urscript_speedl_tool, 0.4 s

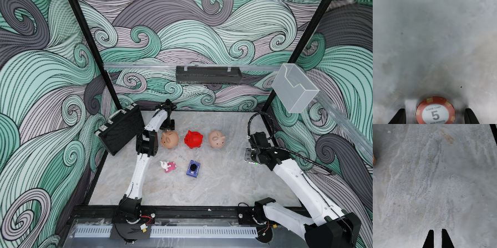R 360 695 393, 22 84 51, 96 -9 -26, 7. L -114 852 692, 0 98 19, 100 0 0, 57. Camera 868, 1 75 66, 100 -2 0

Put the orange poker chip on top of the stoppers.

speedl(in_tool([0.000, 0.000, 0.000, 0.00, 0.00, 0.00]), a=5) # right
rq_move(239) # right
speedl(in_tool([0.000, -0.001, 0.000, 0.00, 0.00, 0.00]), a=5) # left
rq_move(108) # left
